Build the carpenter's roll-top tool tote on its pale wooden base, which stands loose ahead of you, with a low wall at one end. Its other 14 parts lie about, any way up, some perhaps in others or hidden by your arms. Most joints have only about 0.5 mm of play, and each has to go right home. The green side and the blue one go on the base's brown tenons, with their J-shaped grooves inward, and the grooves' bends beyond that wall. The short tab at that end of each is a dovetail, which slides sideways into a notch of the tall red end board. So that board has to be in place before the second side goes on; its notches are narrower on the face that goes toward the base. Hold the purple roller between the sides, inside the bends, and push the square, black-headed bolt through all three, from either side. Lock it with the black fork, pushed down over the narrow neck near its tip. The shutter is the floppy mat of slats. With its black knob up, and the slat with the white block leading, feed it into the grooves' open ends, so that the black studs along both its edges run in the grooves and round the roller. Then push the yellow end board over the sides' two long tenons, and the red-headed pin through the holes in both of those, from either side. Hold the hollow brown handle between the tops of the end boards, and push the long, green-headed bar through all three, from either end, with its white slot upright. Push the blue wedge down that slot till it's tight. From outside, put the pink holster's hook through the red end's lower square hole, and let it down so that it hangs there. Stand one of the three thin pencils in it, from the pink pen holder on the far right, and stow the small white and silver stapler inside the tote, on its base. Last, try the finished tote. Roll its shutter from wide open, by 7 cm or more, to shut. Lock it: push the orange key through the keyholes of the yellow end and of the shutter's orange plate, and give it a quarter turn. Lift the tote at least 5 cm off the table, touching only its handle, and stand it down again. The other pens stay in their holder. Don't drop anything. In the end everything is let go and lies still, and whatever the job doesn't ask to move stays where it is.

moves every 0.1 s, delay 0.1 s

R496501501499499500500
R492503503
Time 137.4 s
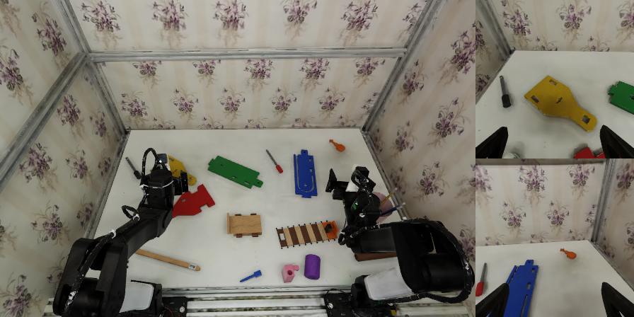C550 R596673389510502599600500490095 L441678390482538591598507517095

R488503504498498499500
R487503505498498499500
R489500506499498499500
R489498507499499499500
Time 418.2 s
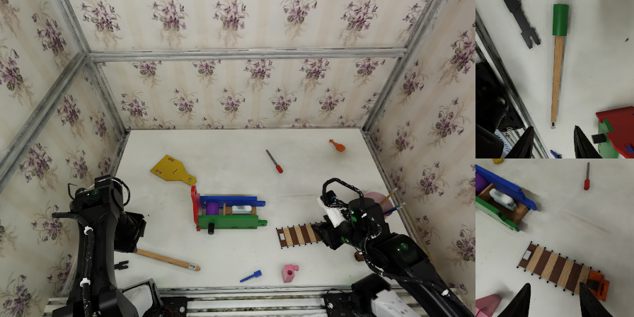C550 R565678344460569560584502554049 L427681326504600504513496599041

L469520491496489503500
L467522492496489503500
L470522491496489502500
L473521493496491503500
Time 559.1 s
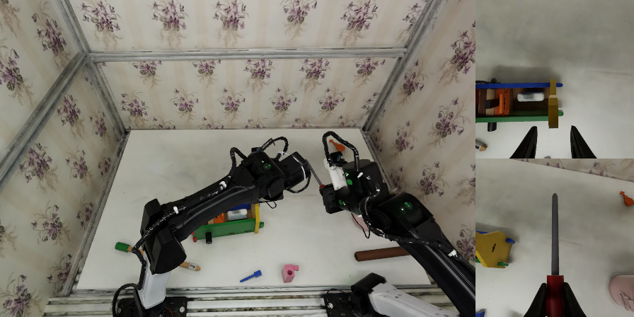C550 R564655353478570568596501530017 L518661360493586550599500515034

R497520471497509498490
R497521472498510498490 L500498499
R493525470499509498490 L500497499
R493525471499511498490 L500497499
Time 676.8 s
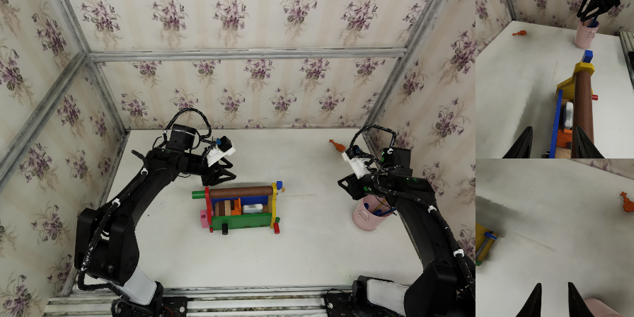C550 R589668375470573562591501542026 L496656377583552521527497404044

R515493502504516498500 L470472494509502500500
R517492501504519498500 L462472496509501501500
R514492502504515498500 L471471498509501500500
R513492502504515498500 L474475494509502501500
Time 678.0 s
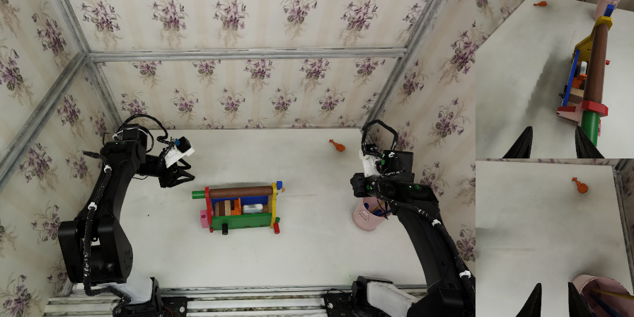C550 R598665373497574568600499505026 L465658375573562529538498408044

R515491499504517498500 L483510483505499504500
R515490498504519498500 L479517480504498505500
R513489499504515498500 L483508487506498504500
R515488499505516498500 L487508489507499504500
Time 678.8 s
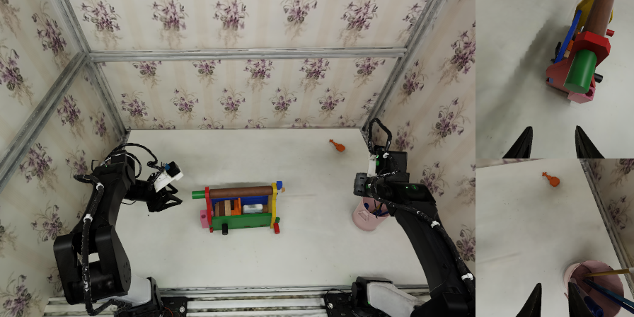C550 R603665371516575564598498478026 L455675362566570527545492411044

R524483498506529497500 L488505496509500503500
R525485497505531497500 L494496502510502502500
R524487496505532497500 L498489507511502502500
R524488495505532497500 L499488506510502501500
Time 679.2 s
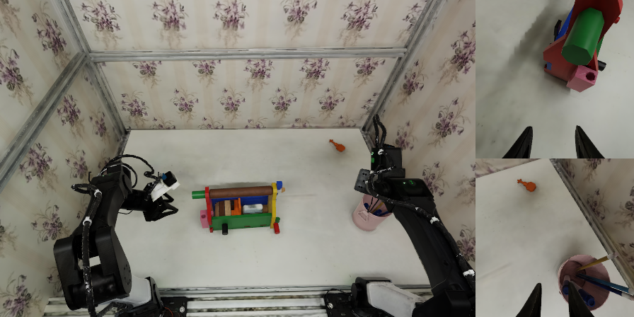C550 R608663370534574558588497453026 L452680359564572528547492412044

R524489494505532496500 L500488505510502501500
R524489494505532496500 L500488505509502500500
R523490493505532496500 L500489504508501500500
R522491493505532495500 L501493503505501499500
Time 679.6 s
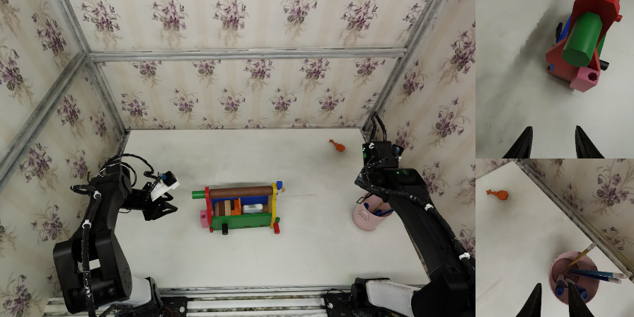C550 R613663369549574546572495431026 L451679360563571531546498411044

R521494492505531495500 L502495502503501498500
R519497492504531495500 L502497501
R518500491504530494500 L502498501
R515501492504529494500
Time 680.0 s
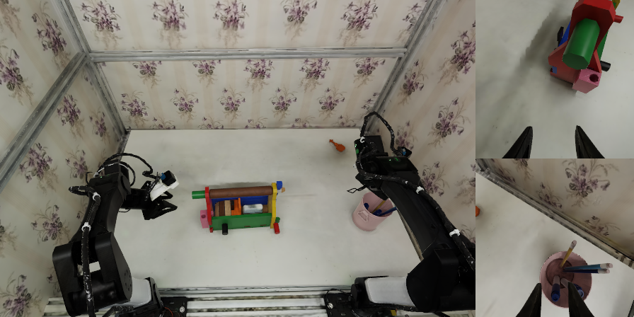C550 R616665368560574530551494414026 L451678361564570533545501411044

R512499493505522494500
R510498494505515494500
R508497496505510494500
R507498497504508494500
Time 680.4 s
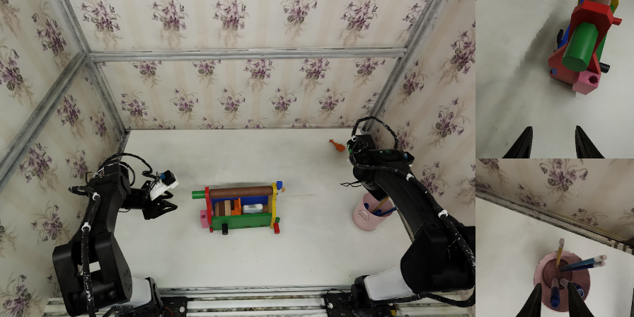C550 R618667367564574521536495407026 L451677361564569533545501411044

R507501498503506494500
R506504498502505494500
R506505498501505494500
R506504498500504493500
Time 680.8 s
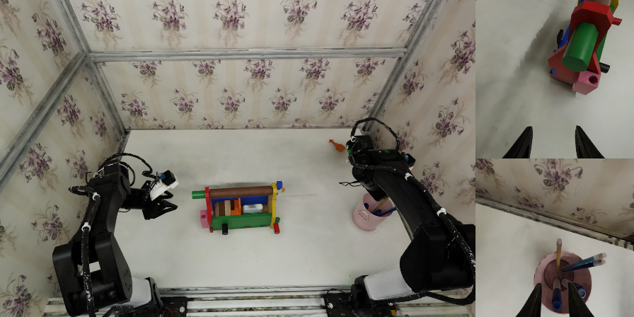C550 R618669366565574519531497405026 L451677361564569533545501411044

R506501499501503493500
R506498498501502493500
R506497498501502494500
R506497498501501494500
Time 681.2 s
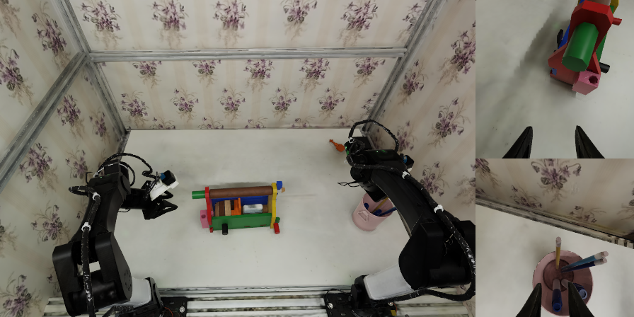C550 R618670367566573518530496405026 L451677361564569533545500411044

R506497498501501494500
R505497498501501495500
R503496499501501496500
R502496500
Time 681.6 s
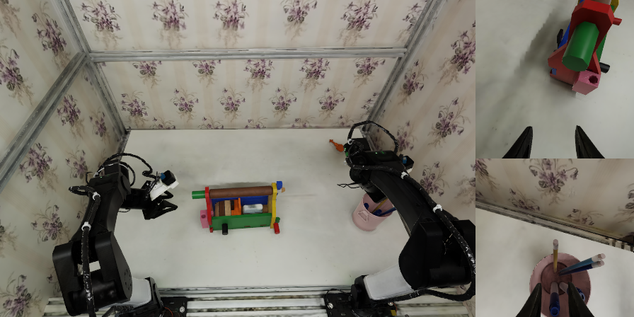C550 R619669366569570517529495405026 L451677361564569533545500411044

R501498500
hold
hold
hold
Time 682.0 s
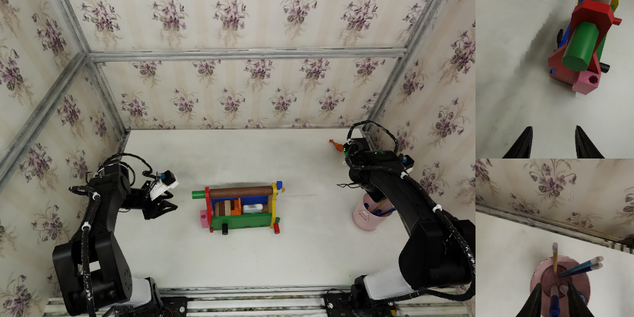C550 R620669366570569517529495404026 L451677361564569533545500411044

R509504501
R517509503
R522511505
R524511507
R520509510501498502500
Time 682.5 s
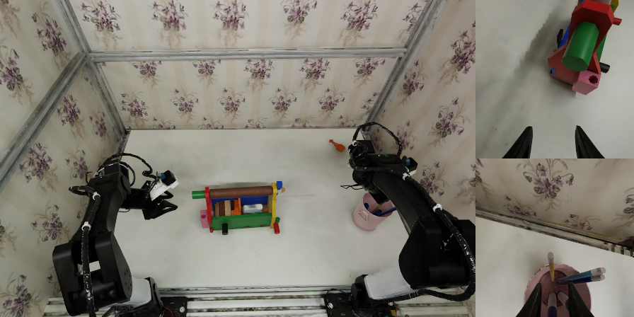C550 R625672366571569515527494404026 L451677361564569533545500411044

R517509511501497502500
R513508511501496503500
R511510510500496503500
R505508508500496503500
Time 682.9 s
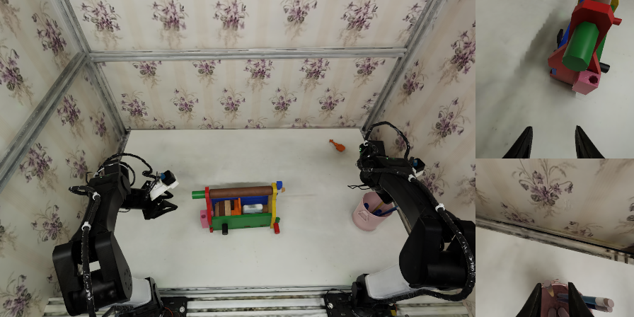C550 R631674368572568516526495404026 L451677361564569533545500411044

R502507507500496503500
R499506506499497503500
R498505505499497503500
R499505504499498503500
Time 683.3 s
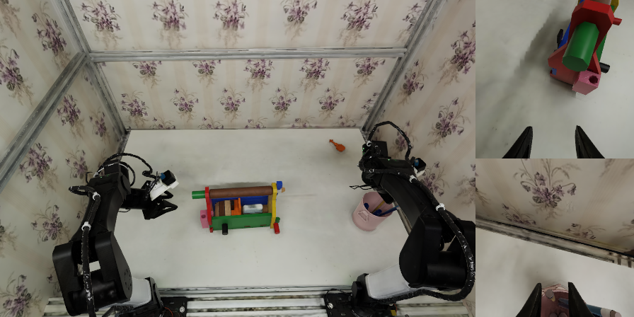C550 R632674368572568517527496404026 L451677361564569533545500411044

R499505504499498503500
R499505503499498503500
R499504503
R499502502500499501474
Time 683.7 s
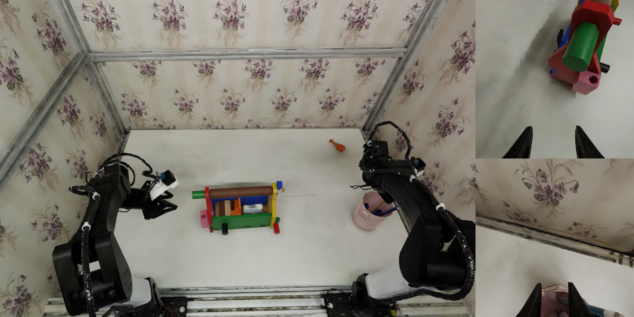C550 R632675369570569518528496404026 L451677361564569533545500411044

R499501502500500501474
R500500501500500500491
R500499500500500500495
R500500500500500500495
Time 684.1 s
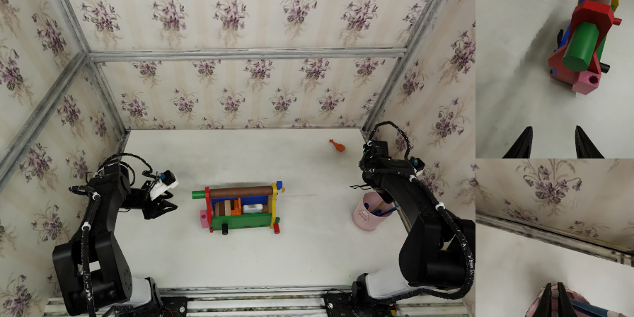C550 R632676369569570518529496404006 L451677361564569533545500411044

R500499500500500500495
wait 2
R501494500
R501488500
R502481500
R502476500
R504470499
R506465499
